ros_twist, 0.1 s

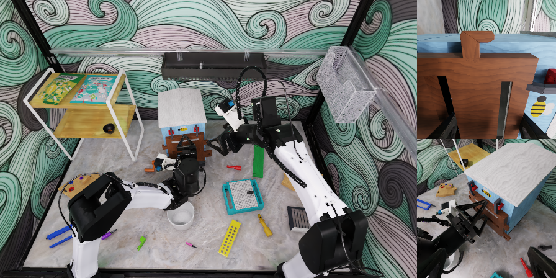R 375 -92 317, 43 74 -52, 82 -56 -12, 92. L 431 26 199, 99 16 -3, 3 0 100, 69. Camera -124 -68 885, 65 1 -76, 1 -100 0

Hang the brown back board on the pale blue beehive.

right_twist: {linear: {x: 0.000, y: 0.000, z: 0.000}, angular: {x: 0.00, y: 0.00, z: 0.00}}
right_gripper: {position: 0.092}
left_twist: {linear: {x: -0.006, y: 0.000, z: -0.041}, angular: {x: 0.00, y: 0.00, z: 0.00}}
left_gripper: {position: 0.028}
